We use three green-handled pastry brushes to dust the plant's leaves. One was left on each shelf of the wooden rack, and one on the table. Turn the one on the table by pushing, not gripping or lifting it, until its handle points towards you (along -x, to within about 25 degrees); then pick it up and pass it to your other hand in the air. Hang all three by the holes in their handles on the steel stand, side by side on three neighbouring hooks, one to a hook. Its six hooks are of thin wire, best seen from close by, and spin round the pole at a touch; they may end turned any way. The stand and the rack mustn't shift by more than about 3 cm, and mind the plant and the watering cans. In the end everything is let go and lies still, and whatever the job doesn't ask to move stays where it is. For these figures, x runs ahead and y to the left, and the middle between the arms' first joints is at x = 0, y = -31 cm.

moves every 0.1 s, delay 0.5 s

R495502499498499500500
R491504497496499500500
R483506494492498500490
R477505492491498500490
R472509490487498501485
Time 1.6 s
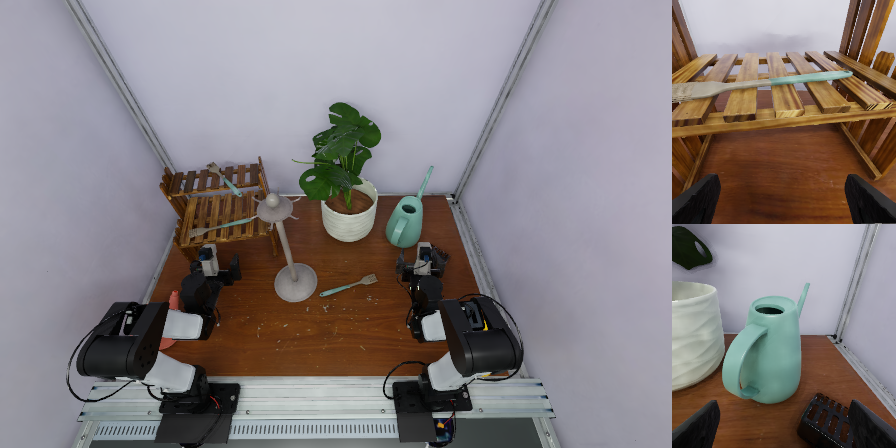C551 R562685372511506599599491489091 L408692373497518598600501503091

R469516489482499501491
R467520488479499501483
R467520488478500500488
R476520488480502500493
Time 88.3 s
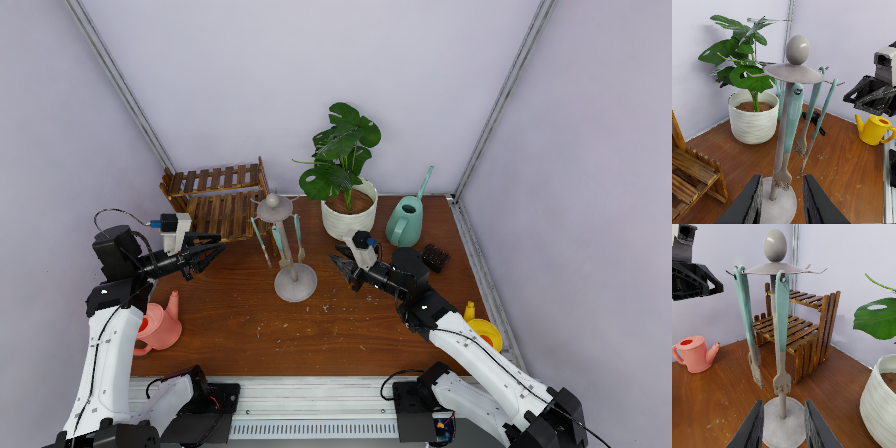C551 R496641343417509554555500584029 L435633345584513553554489416030

hold
hold
hold
hold
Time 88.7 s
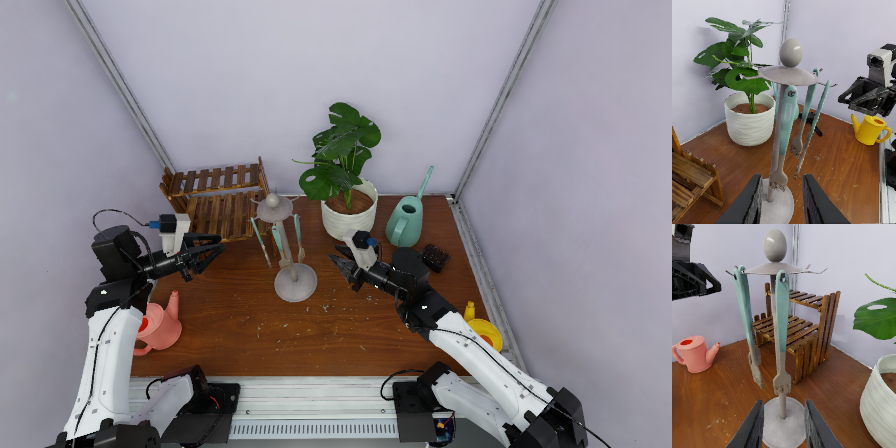C551 R496641343417509554555500584029 L435633344585512551553489416030

hold
hold
hold
hold
hold
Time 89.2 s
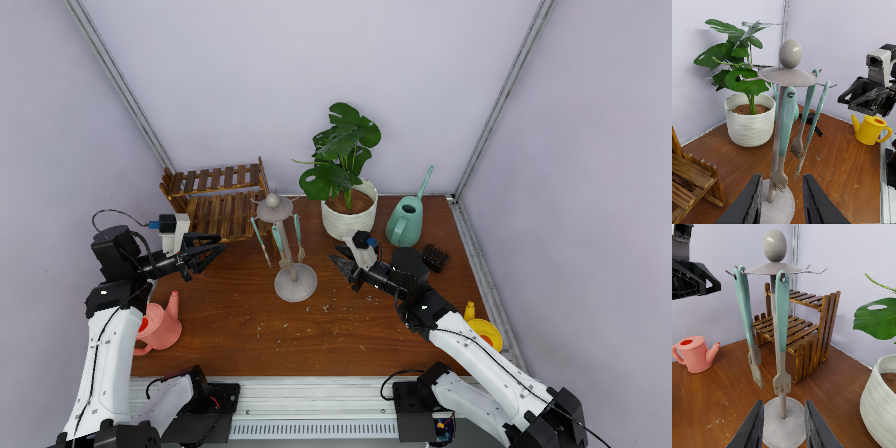C551 R496641343417509554555500584029 L435632344585512551553490415030

hold
hold
hold
hold
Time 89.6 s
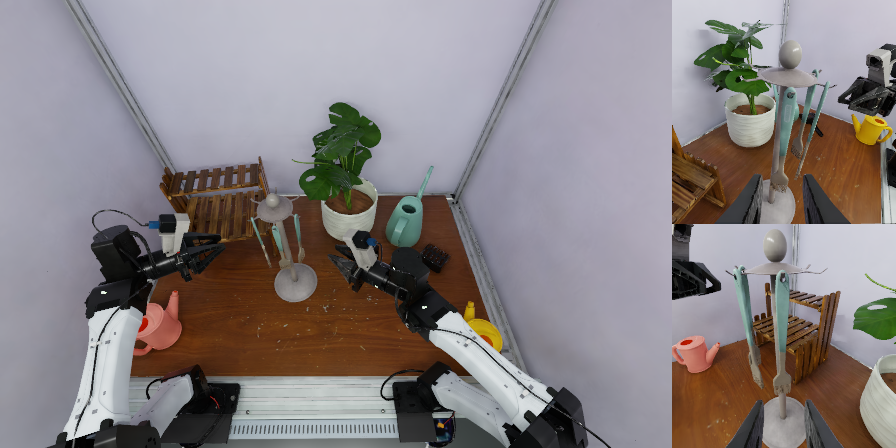C551 R496641343417509554555500584029 L435632344585512551553491415030

done
